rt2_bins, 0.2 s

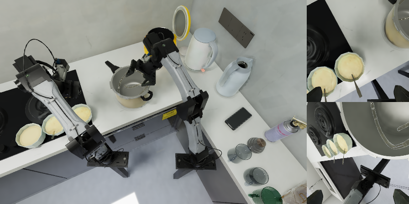R 316 92 282, -13 64 -76, -9 -77 -63, 91. L 223 370 315, 47 0 -88, -2 -100 -1, 92. Camera -168 10 934, 49 -1 -87, 3 -100 2

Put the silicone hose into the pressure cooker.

0 128 128 127 128 128 128 0 128 128 128 128 128 128 0
